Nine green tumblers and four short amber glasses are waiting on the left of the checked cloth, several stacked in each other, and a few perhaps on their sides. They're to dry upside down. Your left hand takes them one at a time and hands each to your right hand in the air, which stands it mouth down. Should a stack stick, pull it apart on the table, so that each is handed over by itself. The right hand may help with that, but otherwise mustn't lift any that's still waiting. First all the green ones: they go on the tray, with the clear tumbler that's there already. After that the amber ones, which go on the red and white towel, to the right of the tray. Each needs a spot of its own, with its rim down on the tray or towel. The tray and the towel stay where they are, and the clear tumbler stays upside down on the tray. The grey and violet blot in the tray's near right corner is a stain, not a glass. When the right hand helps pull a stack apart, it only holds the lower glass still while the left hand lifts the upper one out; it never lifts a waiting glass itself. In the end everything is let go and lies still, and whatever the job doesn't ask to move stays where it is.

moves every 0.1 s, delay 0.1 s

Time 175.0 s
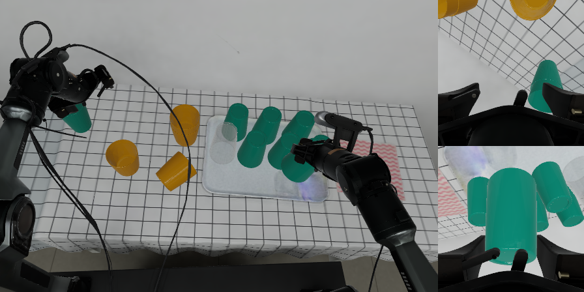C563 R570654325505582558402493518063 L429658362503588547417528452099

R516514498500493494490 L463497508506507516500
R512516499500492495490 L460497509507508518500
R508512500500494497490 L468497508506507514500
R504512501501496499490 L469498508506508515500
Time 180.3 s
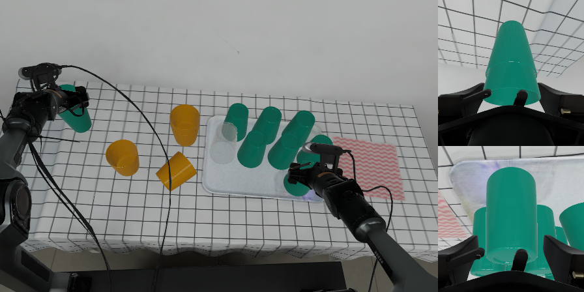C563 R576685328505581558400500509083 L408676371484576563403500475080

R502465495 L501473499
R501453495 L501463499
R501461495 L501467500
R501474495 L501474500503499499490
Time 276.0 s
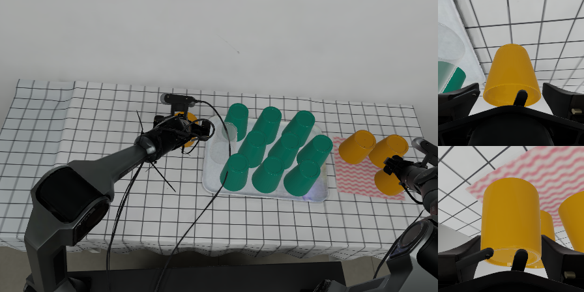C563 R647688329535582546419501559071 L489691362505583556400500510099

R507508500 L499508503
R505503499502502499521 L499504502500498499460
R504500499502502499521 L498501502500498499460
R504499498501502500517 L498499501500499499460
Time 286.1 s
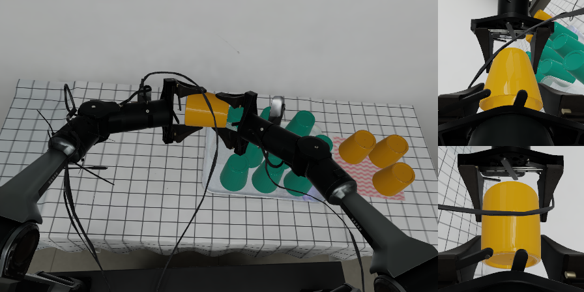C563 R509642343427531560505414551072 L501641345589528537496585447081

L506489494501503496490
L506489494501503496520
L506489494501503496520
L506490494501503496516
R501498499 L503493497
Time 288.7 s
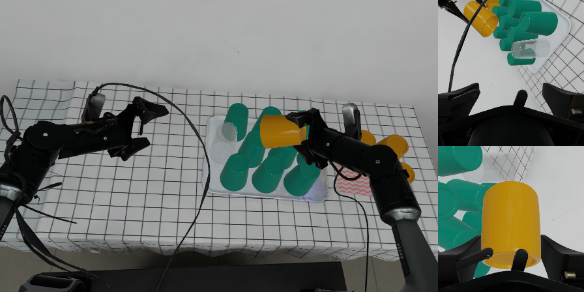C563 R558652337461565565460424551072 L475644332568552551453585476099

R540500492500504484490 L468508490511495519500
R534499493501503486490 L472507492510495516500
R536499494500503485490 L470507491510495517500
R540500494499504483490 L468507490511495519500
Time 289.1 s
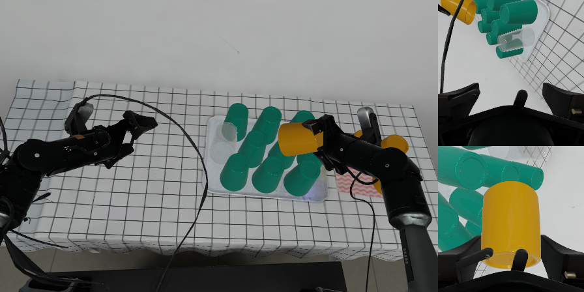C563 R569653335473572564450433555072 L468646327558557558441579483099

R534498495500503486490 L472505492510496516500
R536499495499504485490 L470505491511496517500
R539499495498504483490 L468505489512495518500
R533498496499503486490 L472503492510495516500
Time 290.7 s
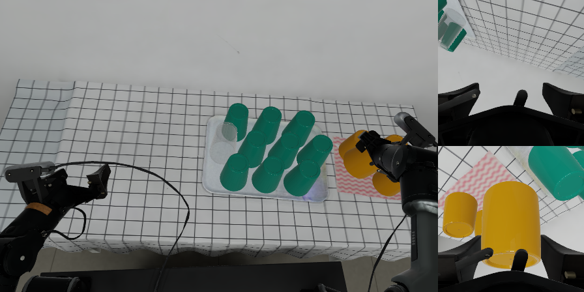C563 R612661329528584547427486567072 L440652309517552584405530500099

R520516501497498489490 L479500491511496515500
R514520501498498491490 L478499490511496516500
R510520502498498493490 L480498491511496515500
R507518502499498496490 L482498493510496515500
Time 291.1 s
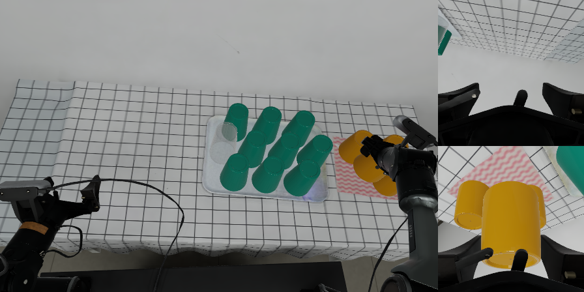C563 R619667329538582543425499566072 L433654304506545589401514500099

R503515503 L485497494509497513500
R501514503 L486497495508497512500
R502513502 L488497496507497510500
R502510501 L490496498507497508500
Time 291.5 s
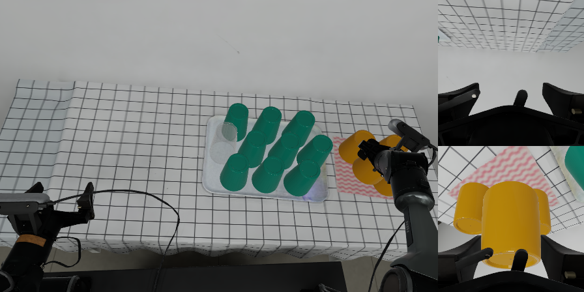C563 R620671330538582543424501566072 L430655301500540592400504499099

R502510501 L491495498507497508500
R502510501 L491495498507497508500
R502511501 L491496498506497508500
R502509501 L492496499506498506500
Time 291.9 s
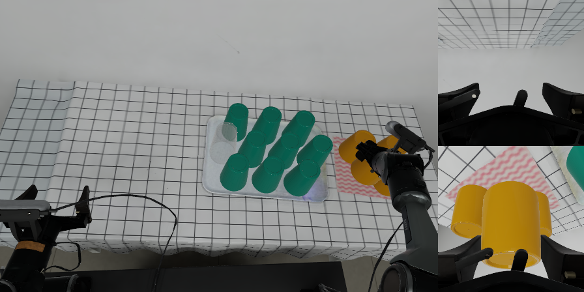C563 R620673330538582544424501565072 L428656300496536593400496497099

R502507500 L494495500505498504500
R501504500 L495494501504498502500
R501503499 L496493501504499501500
R501503499 L497494502504499501500
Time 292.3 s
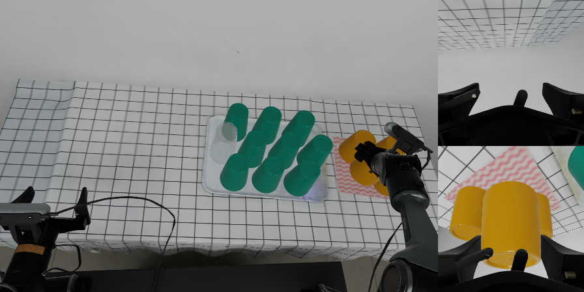C563 R620674330538581544424501565072 L427656300494535594400494496099

R501503499 L497493502504499501500
R501502499 L497494502504499501500
R501502499 L497494502504499501500
L497494502504499501500
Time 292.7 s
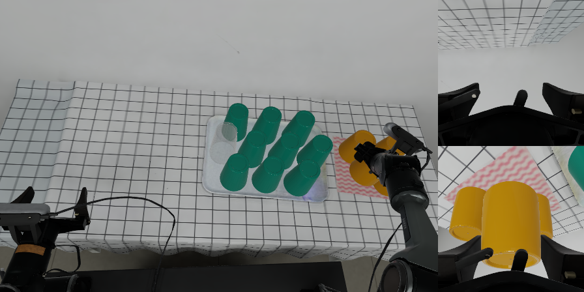C563 R620675330538581544424501565072 L427656300495535594400494497099

L497494502504499501500
L497493502504499501500
L497493502504499501500
L497493502504499501500
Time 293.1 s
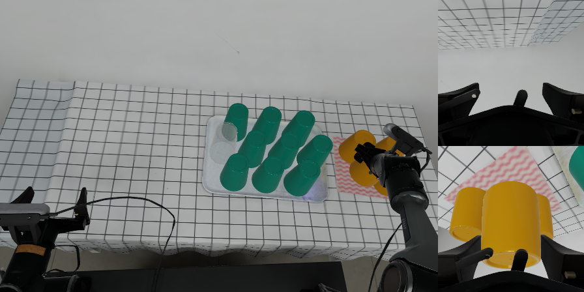C563 R620675330538581544424501565072 L427656300494535594400494496099

L498493502504499501500
L498493502504499501500
L498494502504499501500
L498494502503499501500
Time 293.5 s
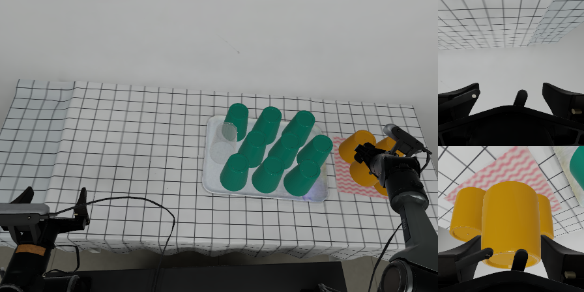C563 R621675330538581544424501565072 L427656299495534594400493497099

L498494502503499501500
L497493502504499501500
L497494502504499501500
L497493502503498501500
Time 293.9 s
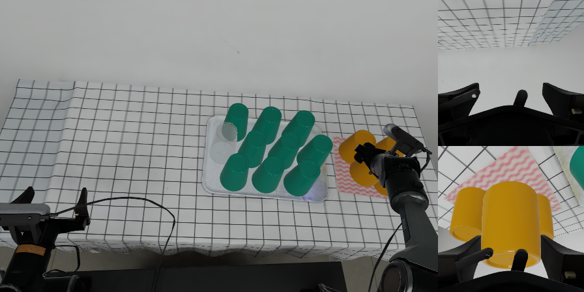C563 R621675330538581544424501565072 L427656300495534594400493497099

L497493502503498501500
L497493502504499501500
L498494502504499501500
L497494502503499501500
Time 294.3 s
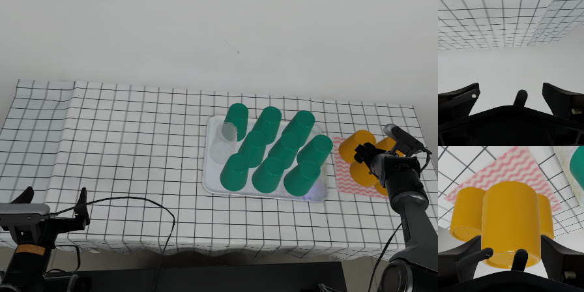C563 R621675330538581544424501565072 L427656300494534594400493496099

L497494502503499501500
R501513502 L497494502503499501500
R502525504 L498494502503499501500
R502536505 L498493502504499501500
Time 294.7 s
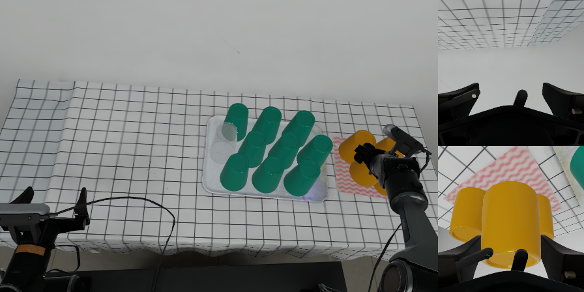C563 R621677330539581545424501565072 L427656299494534594400493496099

R502542505 L498494502504499501500
R502537505 L497494502503499501500
R501530504 L497494502503499501500
R501522503 L497494502504498501500
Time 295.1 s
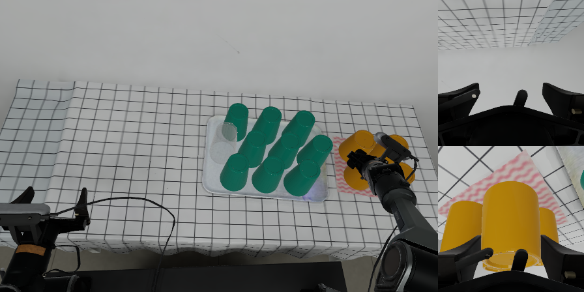C563 R622689332539580545424501565072 L427656300495534594400493497099

R501517502 L497494502504498501500
R500512501499500501521 L497494502503499501500
R500509500499500501521 L497494502503499501500
R500507499499500501517 L497494502503499501500
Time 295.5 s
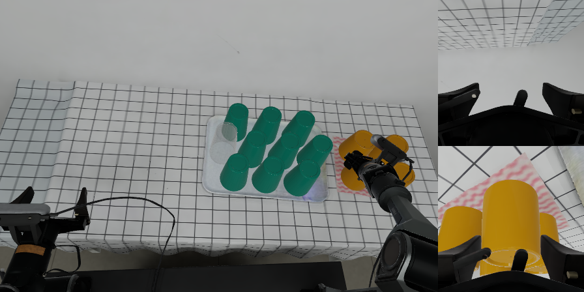C563 R622691333539580546424500565089 L427656300494534594400493496099

R500508497 L497494502503499501500
R500508496 L497494502503499501500
R500508496497501501500 L497493502504499500500
R500508497497501501500 L498494502504499500500
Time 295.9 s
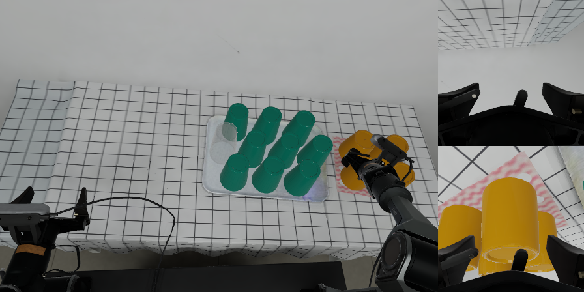C563 R622691333539579547423499564091 L427656299494534594400493496099

R500499496497501501500 L498494502503499501500
R501491495497502500500 L498493502503499501500
R500473493498501500500 L497493502503499501500
R500457494500500499500 L497494502503499501500
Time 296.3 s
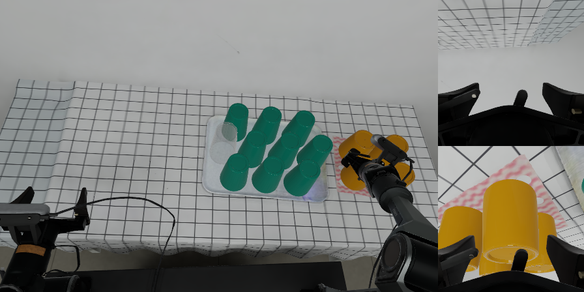C563 R622688332539580546424500564091 L427656299495534594400494497099

R489455488505494497500 L497494502504499501500
R479460481508488495500 L497493502504499501500
R472472475509486495500 L498494502503499501500
R468481474508486495500 L498494502503499501500
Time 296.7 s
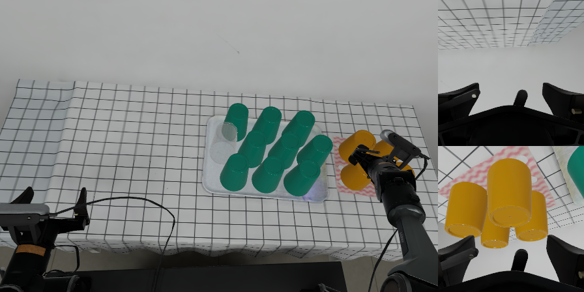C563 R617673327538573557418499557091 L427656299494534594400494496099

R468485477508487496500 L498493502503499501500
R467486477508487496508 L498493502504499501500
R466486477509487497508 L498494502504499501500
R466488477509488497500 L497494502503499501500
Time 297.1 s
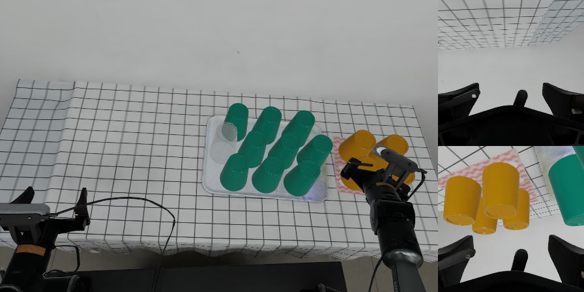C563 R607667319533564569411498545099 L427656299495534594400493497099

R466489476509487497500 L497493502503498501500
R466490475509487497500 L497493502504498501500
R469491477508488497500 L497494502503499501500
R469492475509487497500 L498494502503499501500
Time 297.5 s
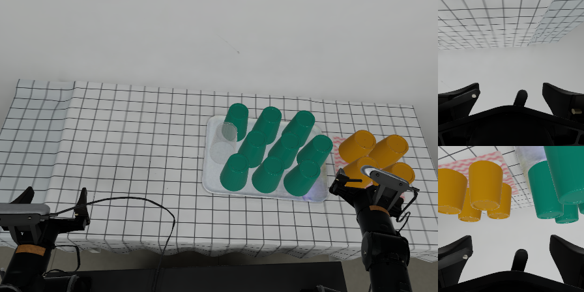C563 R597661311526553581405497532099 L427656299494534594400493496099

R470495474508487497500 L497493502503499501500
R473498475507488497500 L498494502503499501500
R477500478505489499500 L497494502503499501500
R481501481504491499500 L498494502503499501500
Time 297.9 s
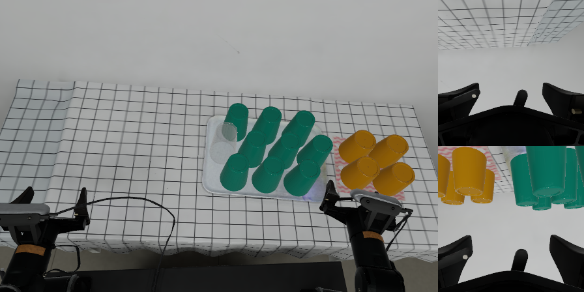C563 R588657304517540590402499519099 L427656299494534594400493496099

R484503484502492500500 L497494502503499501500
R486504487501493500500 L497493502503499501500
R489505490501494500500 L497493502503499501500
R490505492500495500500 L498494502503499501500
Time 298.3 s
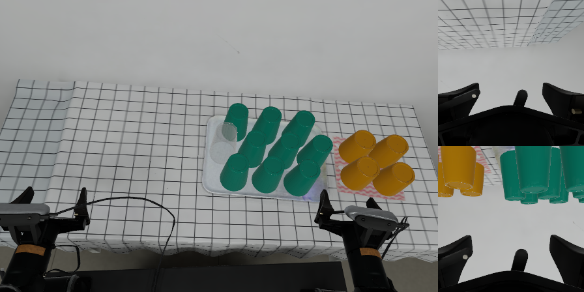C563 R584656300511535593401500512099 L427656299494534594400493496099

R491505493500496500500 L498494502503499501500
R491505493500496500500 L498493502503499501500
R491505492500495500500 L497493502504499501500
R491505493499496500500 L497494502503499501500
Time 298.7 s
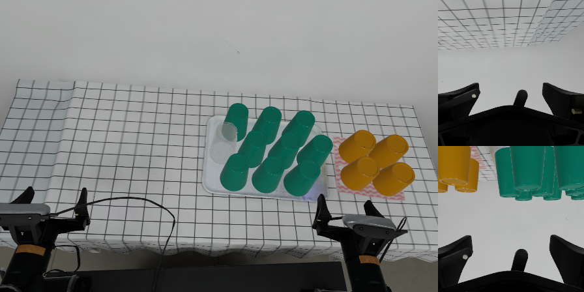C563 R582655297508531595400500508099 L427656299495534594400493497099

R493506496498497500500 L497494502503498500500
R495506498497498500500 L497493502504498500500
R497506499497499501500 L497493502503499501500
R498506499497499501500 L497494502503499501500
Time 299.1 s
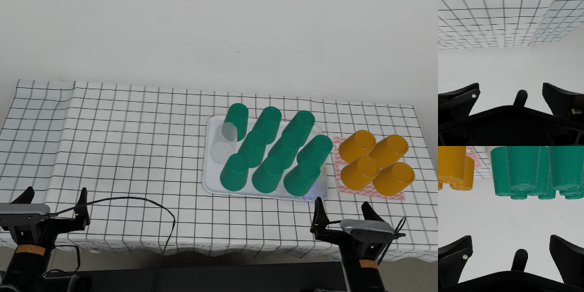C563 R580655297506530595400500506099 L427656299495534594400494497099

R498506499 L497494502503499501500
R498506499 L497494502503499501500
R498506499 L498494502503499501500
R498506499 L498493502503499501500
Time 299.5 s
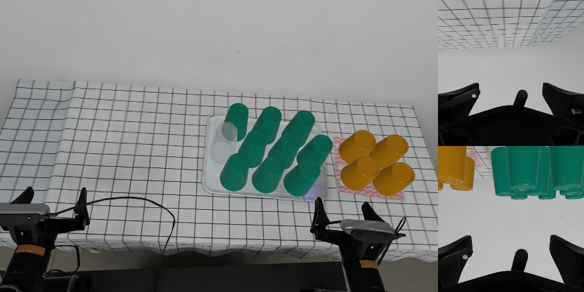C563 R581655297506530595400500506099 L427656299494534594400494496099

R498506499497499500500 L498494502503499501500
R498506500497499500500 L497494502503499501500
R497506500497499501500 L497493502503499501500
R497506500497499501500 L497493502503498501500
